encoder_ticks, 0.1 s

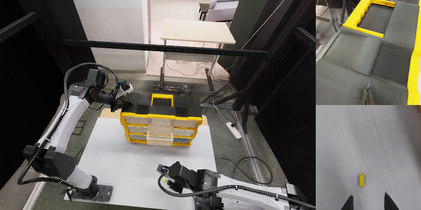R joints 74 57 33 -34 7 -1, 87 -72 96, 25 48 -84, 94 -31 11, 35. L joints -7 91 100 -66 47 48, 346 146 327, 30 -77 -57, -94 -35 -1, 0. Camera -86 -14 859, 63 4 -77, 9 -100 2
2894,2696,2429,1657,2128,2035,35,1972,3082,3189,1300,2582,2596,0

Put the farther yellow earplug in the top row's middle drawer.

2867,2703,2382,1664,2055,2033,35,1972,3093,3187,1297,2564,2601,0
